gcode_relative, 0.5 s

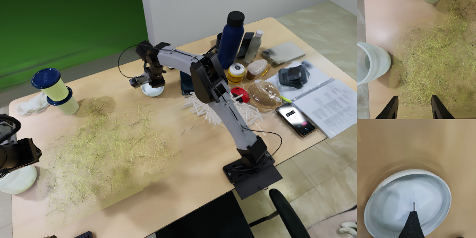R 523 -157 27, 28 9 -96, 96 -3 27, 1. L 265 308 202, 41 -1 -91, -1 -100 1, 46. Camera -107 -8 742, 48 -21 -85, -42 -91 -1

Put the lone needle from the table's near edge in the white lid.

T1 G91 G1 X-0.4 Y-0.5 Z-1.9 A0.1 B0.2 C0.0 S26.0
